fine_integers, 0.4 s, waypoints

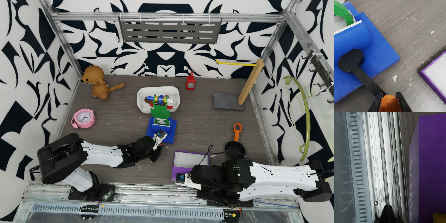R 11 -133 136, 3 41 -91, 100 -9 0, 0. L 218 10 57, 55 -53 -64, -70 -72 0, 18. Camera -169 -36 925, 56 2 -82, 4 -100 0
1063,-13324,13562,-20793,-18979,-4477,0,21796,955,5731,24034,-9728,11161,1817

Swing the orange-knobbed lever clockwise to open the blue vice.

1054,-13309,13544,-20773,-19041,-4491,0,21965,3378,5639,24328,-9544,11192,0
